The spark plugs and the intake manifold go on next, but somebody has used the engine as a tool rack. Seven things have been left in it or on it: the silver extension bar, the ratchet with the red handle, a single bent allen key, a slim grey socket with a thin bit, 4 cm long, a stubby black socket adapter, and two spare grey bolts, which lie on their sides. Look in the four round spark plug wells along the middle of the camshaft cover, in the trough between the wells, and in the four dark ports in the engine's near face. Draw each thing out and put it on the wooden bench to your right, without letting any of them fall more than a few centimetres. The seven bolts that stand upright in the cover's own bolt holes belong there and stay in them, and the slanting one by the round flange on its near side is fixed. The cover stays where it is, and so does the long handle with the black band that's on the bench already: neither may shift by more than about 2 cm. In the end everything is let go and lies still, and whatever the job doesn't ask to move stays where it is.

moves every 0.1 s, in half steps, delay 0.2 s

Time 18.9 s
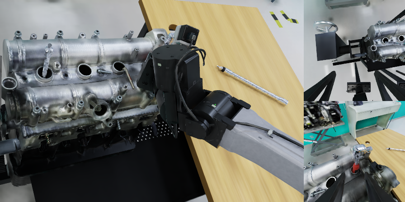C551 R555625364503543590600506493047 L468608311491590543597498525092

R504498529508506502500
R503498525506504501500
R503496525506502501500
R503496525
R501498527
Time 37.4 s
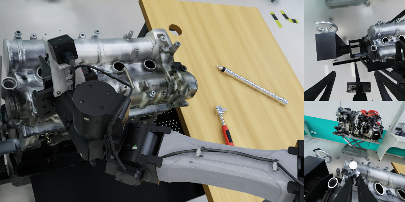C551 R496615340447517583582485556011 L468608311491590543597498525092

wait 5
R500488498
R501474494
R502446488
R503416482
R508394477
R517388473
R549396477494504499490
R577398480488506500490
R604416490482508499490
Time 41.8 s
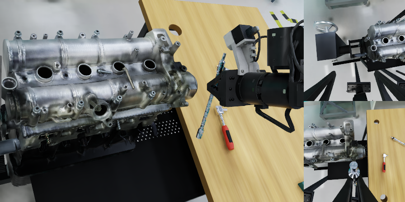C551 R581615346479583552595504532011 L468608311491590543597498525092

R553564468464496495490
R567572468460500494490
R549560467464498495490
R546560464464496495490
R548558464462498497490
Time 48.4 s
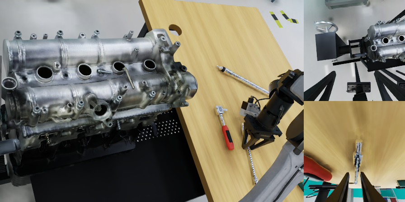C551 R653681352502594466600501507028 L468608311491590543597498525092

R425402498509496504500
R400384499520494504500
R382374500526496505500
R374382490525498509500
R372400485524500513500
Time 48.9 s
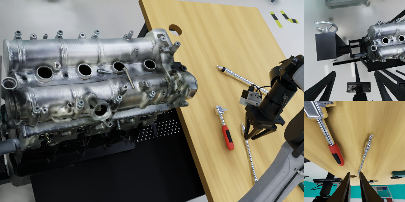C551 R645668354504595470599500514023 L468608311491590543597498525092

R371410483522500514500
R370412485526498515500
R368410489528498514500
R368412489530498514500
R368412489531498516500
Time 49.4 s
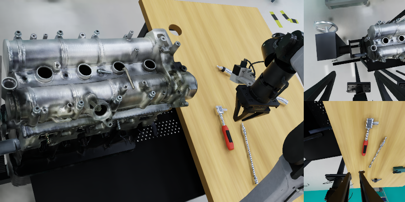C551 R622649355503599485597500522023 L468608311491590543597498525092

R371412493533498517500
R372408498537498517500
R371404502541496518500
R373402502541496520500
R385412502537500519500
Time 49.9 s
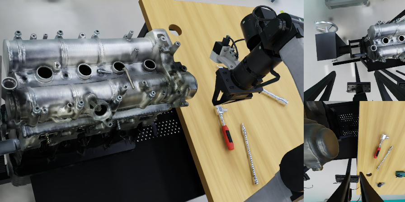C551 R597636354499600501595500533023 L468608311491590543597498525092

R399422505533502519500
R412432503529502518500
R414440504528504516500
R409448505528504516500
R413458508526504513500
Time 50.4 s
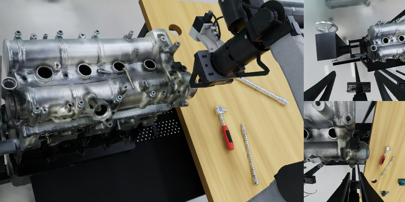C551 R575624354493598517592500540023 L468608311491590543597498525092

R411470515522506512500
R408480521520506512500
R408488525518508512500
R412496526516508511500
R421494528518510512500
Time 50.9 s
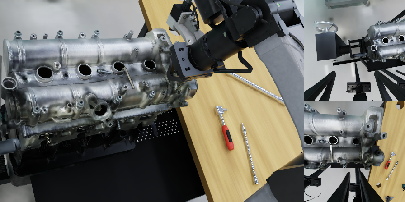C551 R559620351490597523590499543023 L468608311491590543597498525092

R431492529518510514500
R440490527518510514500
R446486528518508514500
R452486527515508515500
R456486528515506515500
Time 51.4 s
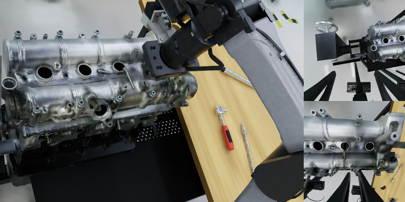C551 R548623351492597523590497543023 L468608311491590543597498525092

R458486527515506515500
R457486524516506513500
R455486524516504513500
R457486524514504513500
R465484524513506515500
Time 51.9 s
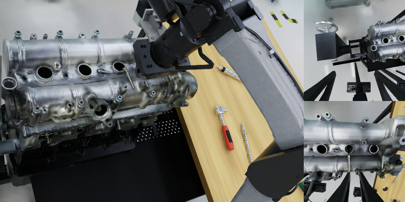C551 R544624352492597524591497542023 L468608311491590543597498525092

R471482523513506515500
R473482521514506513500
R475482522514504513500
R473482521514504513500
R475482522514504513500
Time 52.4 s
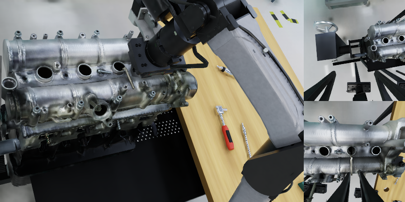C551 R542625352492597525591497542023 L468608311491590543597498525092

R478484520512504512500
R482484517510502510500
R488488512507502507500
R493490507505500505500
R498494502
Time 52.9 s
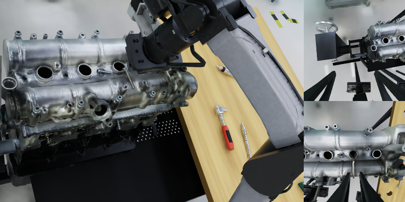C551 R540624354488595529592499540023 L468608311491590543597498525092

hold
R503498496
R503498496
R503500496
R503500496
R503500496
R503500496
R503500496
R503500496
R502508498
R500516500
R498526502
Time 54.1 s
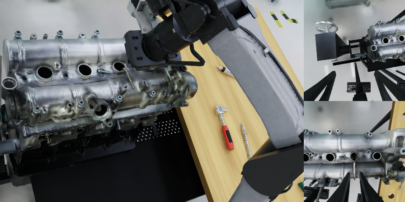C551 R539623355487594531592500540023 L468608311491590543597498525092

R495524507
R493520507
R492510509503500505500
R494506509503500505500
R495506507
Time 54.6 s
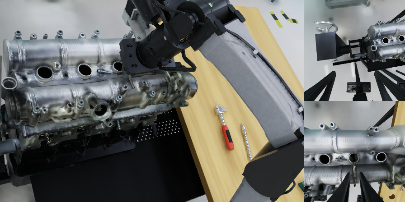C551 R539629355489595529592499540023 L468608311491590543597498525092

R497510506
R499508504
R499504506
R499502506
R499498504
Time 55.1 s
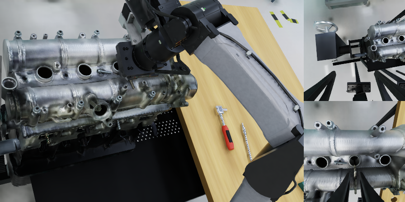C551 R538633356488595529592499540023 L468608311491590543597498525092

R502496502
R502494502
R502494502
R504494501
R502494500
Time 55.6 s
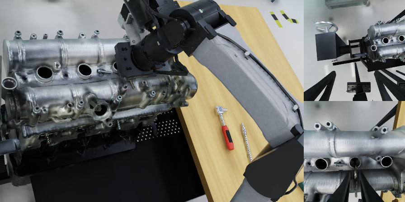C551 R537633356488595530592500540023 L468608311491590543597498525092

hold
hold
hold
hold
R498502500500498500477
R498502500500498500477
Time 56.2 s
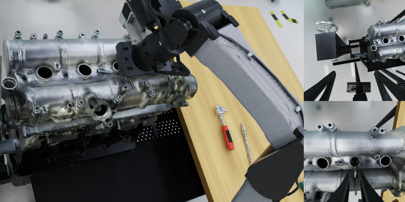C551 R538632356487594530592500540023 L468608311491590543597498525092

R498502500500500500494
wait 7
R503488496
R506476491
R512450482
R518424471
R529404467
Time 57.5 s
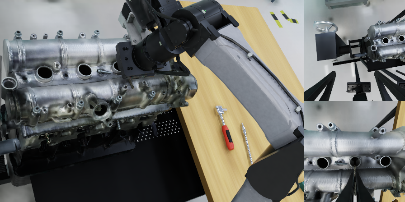C551 R538632356487594530591500540005 L468608311491590543597498525092

R541404459500500498496
R568408464505500493496
R593412471512498490496
R617412486519498487496
R634410504525498485496
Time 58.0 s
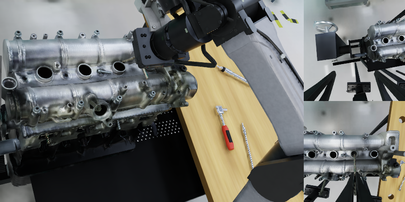C551 R541616353483592534591501541005 L468608311491590543597498525092

R630432515526498483496
R615456518524496482496
R584480516516494483496
R574498531517494485496
R569506546521492488496
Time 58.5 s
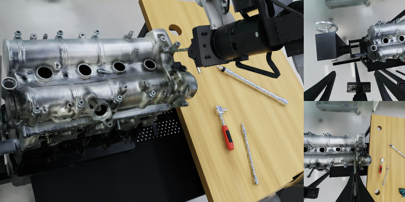C551 R563601353486587547591493540005 L468608311491590543597498525092

R559506544518494489496
R551506551522494494496
R542514555523492498496
R544526555518492499496
R539528561518492499496
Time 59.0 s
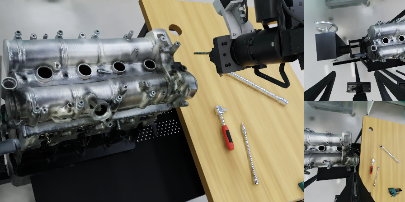C551 R577606359492585553590484540005 L468608311491590543597498525092

R532528565520490502496
R532534565520490502496
R520516553520492502496
R522512555520492502496
R523514558522492502496
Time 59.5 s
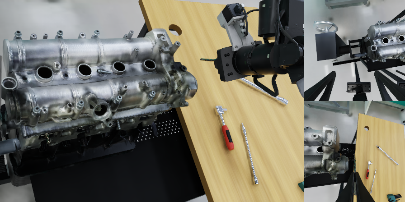C551 R587617366494583555590481539005 L468608311491590543597498525092

R539528563520494502496
R527518550518494501496
R524518556518492499496
R525524562520492500496
R538540566518492499496
